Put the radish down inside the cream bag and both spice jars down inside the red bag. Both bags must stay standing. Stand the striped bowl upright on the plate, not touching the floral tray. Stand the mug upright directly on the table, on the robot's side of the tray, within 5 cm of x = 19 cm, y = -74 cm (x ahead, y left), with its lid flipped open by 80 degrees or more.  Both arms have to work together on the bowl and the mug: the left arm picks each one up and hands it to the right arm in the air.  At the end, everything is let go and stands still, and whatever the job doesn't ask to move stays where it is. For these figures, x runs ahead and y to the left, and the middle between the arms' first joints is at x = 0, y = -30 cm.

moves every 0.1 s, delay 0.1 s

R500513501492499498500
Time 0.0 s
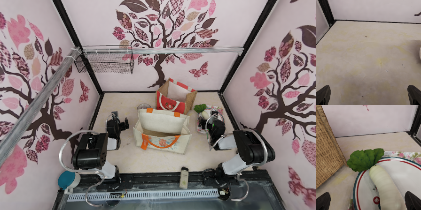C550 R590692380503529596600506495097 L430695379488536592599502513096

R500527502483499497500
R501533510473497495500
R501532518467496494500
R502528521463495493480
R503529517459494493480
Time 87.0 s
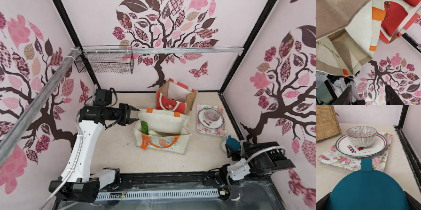C550 R622698332486524596599502514086 L476636345573557537511437577040

R498505493466504506500
R499503493461504503500
R501504492458505501500
R503505491457507500500
R505505490457508499500
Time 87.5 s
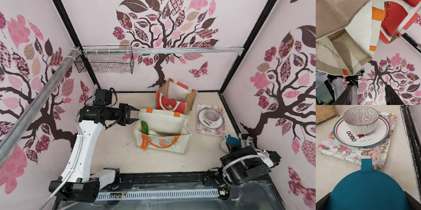C550 R621694333486555583599502515086 L476636345573557537511437577040

R507504490458509497500
R509502490459509495500
R510501490459509493500
R511500491460509492500
R511499491460508491500
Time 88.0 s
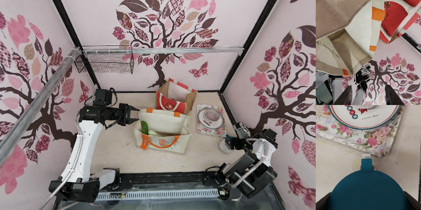C550 R619691335487585551599506516086 L476636345573557537511437577040

R512498492461507489500
R512497492461507489500
R511496493462506488500
R510496493462505488500
R510495493462504487500
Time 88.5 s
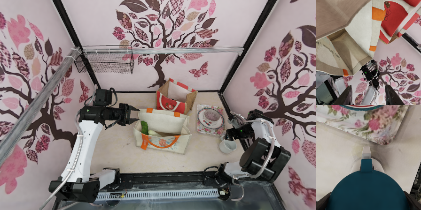C550 R618689338491599510599507515086 L476636345573557537511437577040

R510496495463503487500
R509496496464502488500
R509498497469501488500
R509499496473500489500
R509500495480499490500
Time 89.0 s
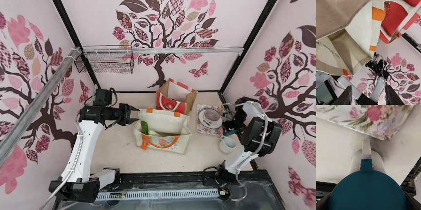C550 R618689344496597474599507513087 L476636345573557537511437577040

R510501495485499491500
R510500493490499492500
R510501492492499492500
R510501492493498493500
R509501493493498493500
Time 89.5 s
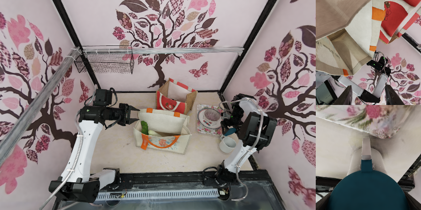C550 R618689345498594465599507512087 L476636345573557537511437577040

R509501493493498493500
R509501493493498493500
R509501494494498493500
R508501495496498494500
R507501497498498496500
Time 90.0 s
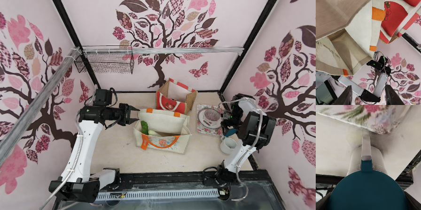C550 R619689344501592461599504512086 L476636345573557537511437577040

R505501499499499497500
R503502500
R501502501
R500502501
R500502501
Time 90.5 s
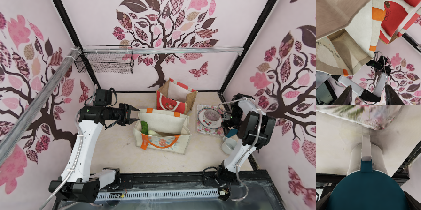C550 R620689343505591459599501513087 L476636345573557537511437577040

R500502501
R500502501
R500502501
R500502501
R500502501
R500502501
R499502501
R499502501501500501514
R499501501501500500510
R500501501501500500507
R499497502
R499496500
